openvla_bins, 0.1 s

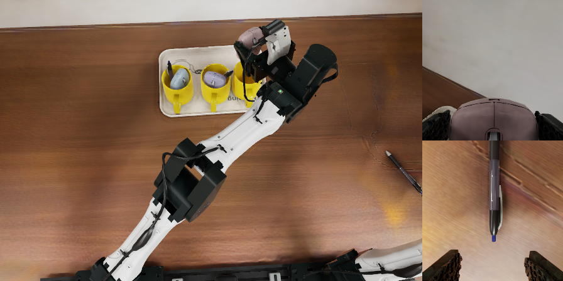R 552 122 851, -19 8 98, 84 -51 20, 48. L 92 -233 792, -54 -76 37, 84 -52 15, 60. Camera 907, -1 -35 -94

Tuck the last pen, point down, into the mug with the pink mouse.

128 128 128 128 128 128 139 128 128 128 128 129 128 118
